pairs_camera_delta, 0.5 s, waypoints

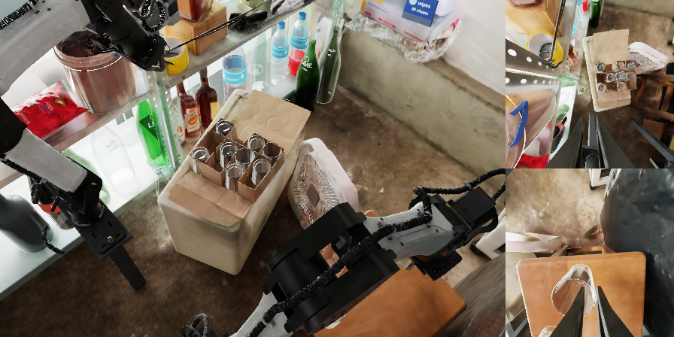R 339 177 819, 26 40 88, 53 70 -47, 17. L -203 -220 868, 24 24 94, 81 49 -33, 18. Camera 960, 0 -56 -83

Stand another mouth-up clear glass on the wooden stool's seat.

R: position x=-37 y=-58 z=-29 rotation rx=+0.3 ry=-4.5 rz=-5.2 grip=+1 | L: position x=+0 y=+0 z=+0 rotation rx=+0.1 ry=+0.0 rz=+0.0 grip=+1
